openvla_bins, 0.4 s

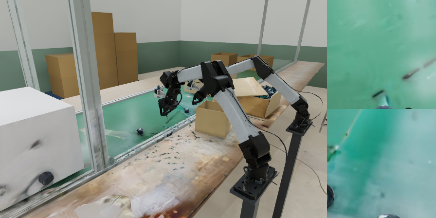R 208 -44 1410, -51 67 54, 46 -31 83, 34. L 5 22 1158, -28 71 64, 77 -23 59, 34. Camera 513, 0 -93 -36

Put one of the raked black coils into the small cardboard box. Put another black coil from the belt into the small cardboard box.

128 128 128 128 128 128 59 201 81 112 140 128 137 60
